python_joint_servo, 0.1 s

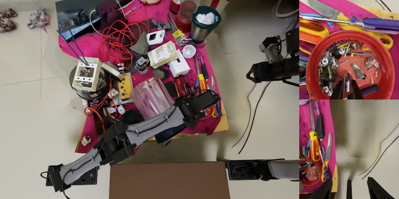R joints 4 95 92 -69 1 -1, 367 -365 188, 29 2 -96, 8 -100 0, 59. L joints -64 151 135 -45 1 3, 274 -168 21, 21 -44 -87, -92 -39 -3, 15. Camera 113 63 730, 29 -2 -96, -3 -100 1
right.servo_j([0.065, 1.665, 1.601, -1.197, 0.009, -0.025])
right.gripper.move(0.059)
left.servo_j([-1.112, 2.635, 2.363, -0.782, 0.009, 0.054])
left.gripper.move(0.015)

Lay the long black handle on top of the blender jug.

right.gripper.move(0.060)
left.servo_j([-1.109, 2.398, 2.255, -0.798, 0.014, 0.071])
left.gripper.move(0.016)
